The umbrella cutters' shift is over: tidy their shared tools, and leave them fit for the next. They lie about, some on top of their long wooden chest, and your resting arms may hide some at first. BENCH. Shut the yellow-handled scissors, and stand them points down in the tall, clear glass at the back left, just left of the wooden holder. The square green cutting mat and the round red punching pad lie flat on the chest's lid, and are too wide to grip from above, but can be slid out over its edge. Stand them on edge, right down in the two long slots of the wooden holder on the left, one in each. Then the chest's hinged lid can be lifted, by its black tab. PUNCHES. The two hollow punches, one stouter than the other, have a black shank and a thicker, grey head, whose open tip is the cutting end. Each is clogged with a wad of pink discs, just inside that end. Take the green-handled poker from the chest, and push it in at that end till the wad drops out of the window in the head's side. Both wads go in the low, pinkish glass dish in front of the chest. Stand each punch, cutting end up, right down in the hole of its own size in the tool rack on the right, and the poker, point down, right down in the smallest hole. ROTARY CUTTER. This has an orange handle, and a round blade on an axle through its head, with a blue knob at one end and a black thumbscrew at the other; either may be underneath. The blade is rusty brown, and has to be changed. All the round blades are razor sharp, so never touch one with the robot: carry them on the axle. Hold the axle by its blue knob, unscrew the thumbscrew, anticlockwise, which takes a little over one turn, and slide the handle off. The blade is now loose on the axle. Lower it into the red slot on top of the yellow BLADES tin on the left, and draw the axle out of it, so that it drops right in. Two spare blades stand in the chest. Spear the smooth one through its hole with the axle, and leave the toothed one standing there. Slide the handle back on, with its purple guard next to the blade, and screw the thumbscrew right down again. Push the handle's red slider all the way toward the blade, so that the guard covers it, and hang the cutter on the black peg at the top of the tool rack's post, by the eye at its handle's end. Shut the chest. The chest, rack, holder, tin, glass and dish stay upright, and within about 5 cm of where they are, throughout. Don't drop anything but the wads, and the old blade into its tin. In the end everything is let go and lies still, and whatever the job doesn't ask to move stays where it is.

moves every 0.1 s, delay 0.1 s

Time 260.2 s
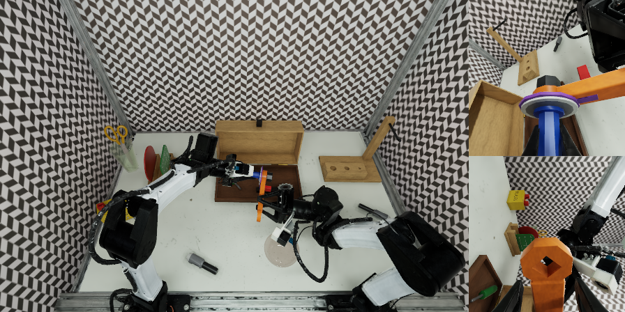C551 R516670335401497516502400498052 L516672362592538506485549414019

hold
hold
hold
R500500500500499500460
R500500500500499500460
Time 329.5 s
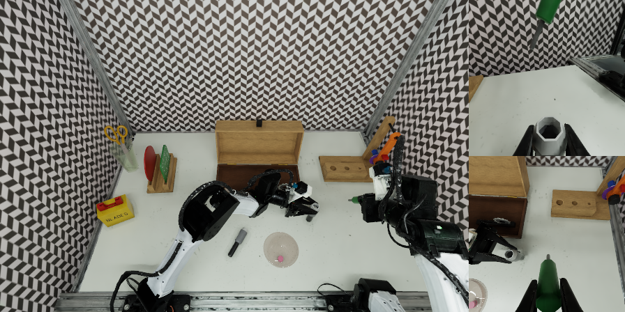C551 R593662334494570571600500508022 L569697344596511473473502404034

L500502500499500500530
hold
hold
hold
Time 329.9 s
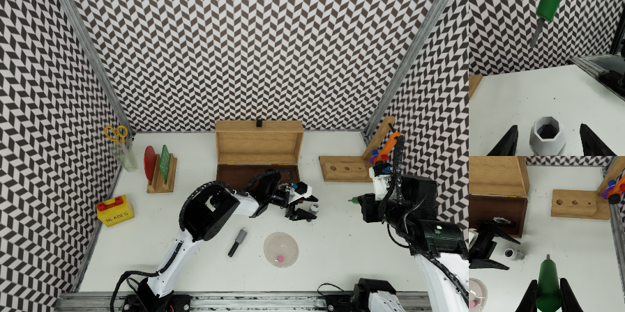C551 R593663334494570571600500508022 L569698344596511473473501404064

hold
hold
hold
L499500499
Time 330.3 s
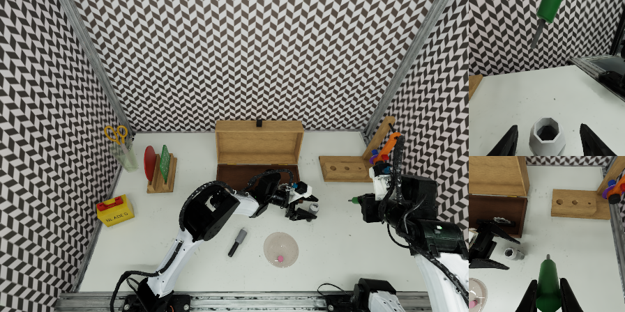C551 R593663334494570571600500508022 L570698344596511473473501404064

hold
L496498499
L493496499500501501500
L487493501499501502500
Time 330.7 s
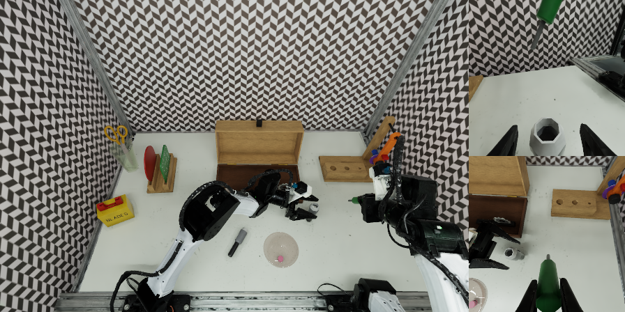C551 R593663334494570571600500508022 L569697344596510473473501404064

L483489502499500503500
L478487503497498506500
L476480504497496507500
L470478503494492512500
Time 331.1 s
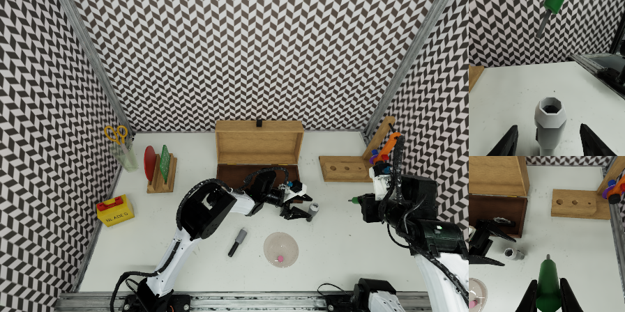C551 R593663334494570571600500508022 L564699346596515474475495403064

L465483502492488517500
L456491498488483524500
L450497496486479528500
L444500494484477532500
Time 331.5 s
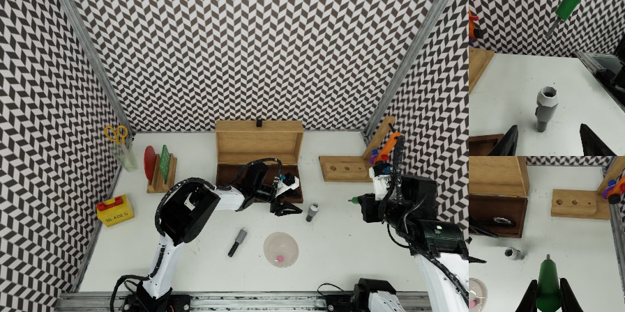C551 R593663334494570571600500508022 L552694347595529485490481402064

L440502493483476534500
L438504493483475535500
L436507491482474536500
L438512487482474537500
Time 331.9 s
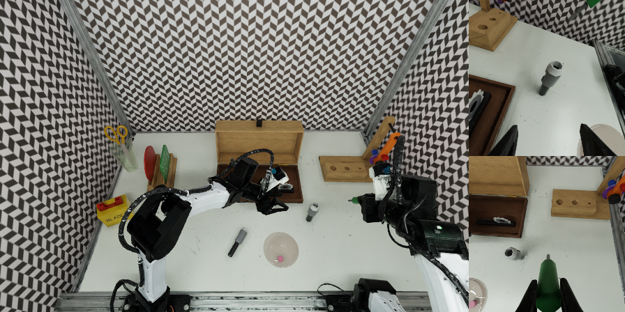C551 R593663334494570571600500508022 L539690347587550499515471406064

L440515483482475538500
L446517480483476539500
L451515479485477539500
L455515476486478539500
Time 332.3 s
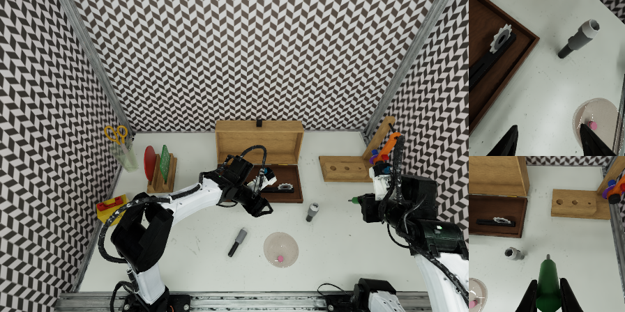C551 R593663334494570571600500508022 L524695345564576506548466419064

L458516472486480539500
L459519472486481538500
L459523473486481539500
L461526474486483538500
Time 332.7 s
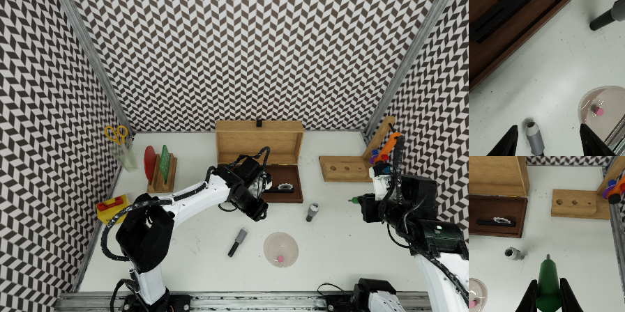C551 R593663334494570571600500508022 L517698340536593505571476434064

L464523475487485536500
L469516479490488530500
L473511482492491525500
L477506485494494519500
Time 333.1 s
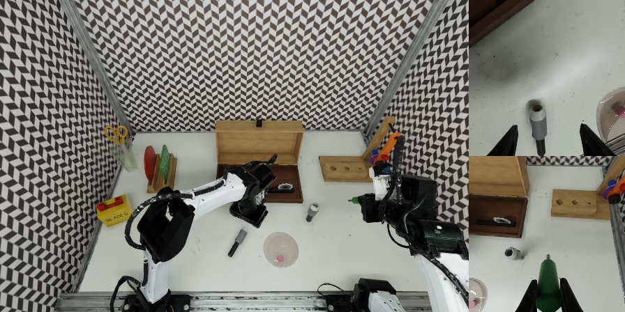C551 R593663334494570571600500508022 L512707336510599496584489447064

L481502487496497515500
L484499488497499512500
L487497489498500509500
L488496490499501508500
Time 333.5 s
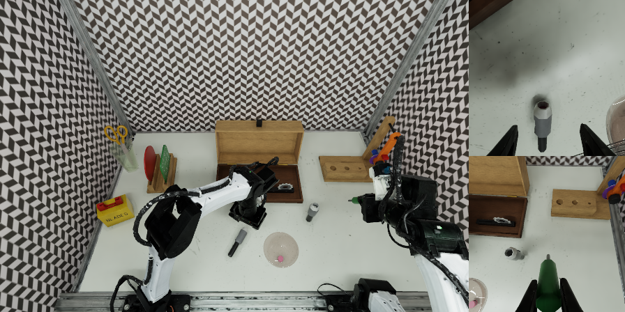C551 R593663334494570571600500508022 L510709334501600493587495452064

L488497490499501507500
L489496490499502507500
L490497491498502506500
L492497494499501504500
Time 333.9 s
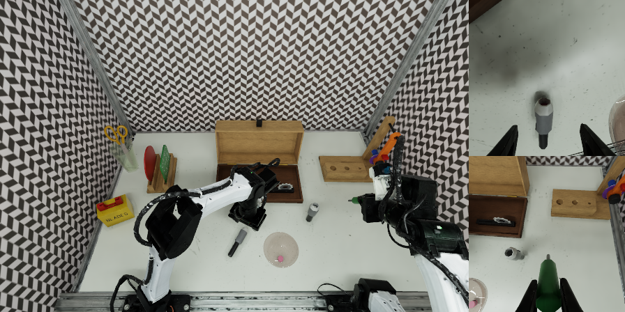C551 R593663334494570571600500508022 L509709333498600492587498451064

L494497497
L498497500
L499497500
L501497500
